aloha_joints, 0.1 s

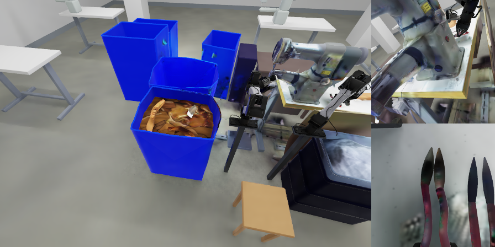R joints -48 114 70 -15 -27 -40, 371 -515 37, 65 -2 -76, -2 -100 1, 23. L joints -4 40 22 6 60 40, 216 73 227, 43 -89 -13, -82 -33 -47, 49. Camera -918 494 951, 65 13 -74, 19 -98 -1
[-0.074, 0.701, 0.376, 0.104, 1.044, 0.699, 0.53, -0.830, 1.990, 1.224, -0.260, -0.476, -0.695, 0.25]

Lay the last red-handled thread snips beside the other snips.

[-0.074, 0.701, 0.376, 0.104, 1.044, 0.699, 0.54, -0.826, 2.035, 1.199, -0.235, -0.476, -0.699, 0.47]
